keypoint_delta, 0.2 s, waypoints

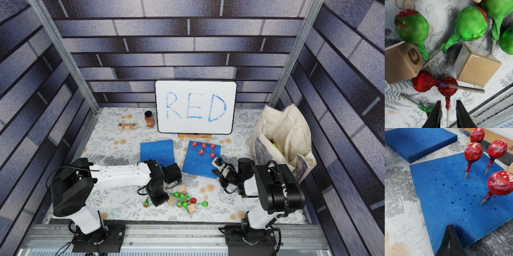R 108 842 416, -68 51 53, 60 -4 80, 0. L -154 834 274, -8 100 -5, 55 0 -83, 20. Camera 873, 0 77 64, 100 0 0

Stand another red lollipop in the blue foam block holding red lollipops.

R500506495503510494504512494 L496513499494499491489499499
